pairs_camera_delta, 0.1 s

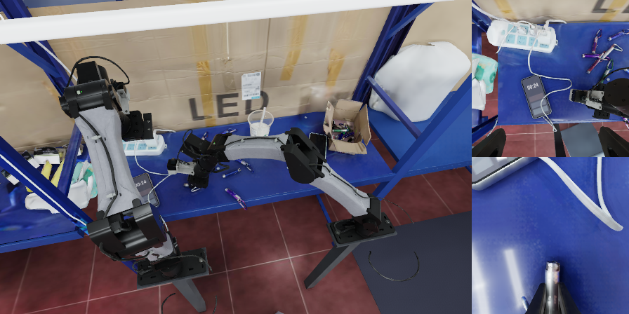R -163 100 938, -48 55 68, 3 -77 64, 13. L -282 -60 692, -7 16 98, 99 -14 9, 92. Camera 815, -1 -62 -79

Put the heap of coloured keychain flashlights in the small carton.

R: position x=+29 y=-51 z=-49 rotation rx=+0.5 ry=+1.3 rz=+7.5 grip=-13 | L: position x=+0 y=+0 z=+0
